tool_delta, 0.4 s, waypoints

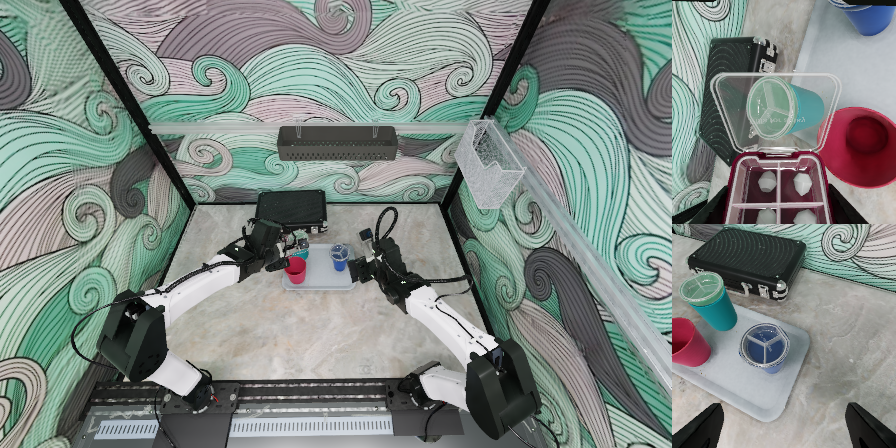R 86 716 465, -34 58 74, 91 0 42, 88. L -169 730 510, 17 72 68, 29 62 -73, 67. Camera 898, 1 77 64, 100 -1 0

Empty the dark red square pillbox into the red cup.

R500500500501500500501 L508500494496498514489
